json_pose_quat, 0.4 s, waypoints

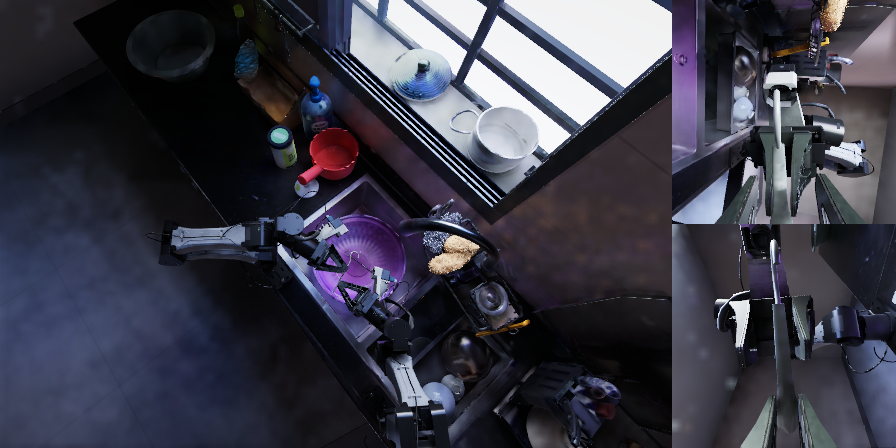R 117 61 227, -20 98 10, -10 8 -99, 17. L 145 95 236, 35 -92 -19, 8 -18 98, 41. Camera 18 -33 1101, 21 26 -94, 77 -64 0
{"right": {"position": [0.117, 0.061, 0.227], "rotation": [0.734, -0.670, -0.041, 0.104], "gripper": 0.017}, "left": {"position": [0.145, 0.095, 0.236], "rotation": [0.625, 0.759, 0.145, 0.112], "gripper": 0.041}}

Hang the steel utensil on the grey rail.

{"right": {"rotation": [0.734, -0.670, -0.040, 0.103], "gripper": 0.012}, "left": {"position": [0.150, 0.092, 0.230], "rotation": [0.619, 0.762, 0.155, 0.113], "gripper": 0.042}}
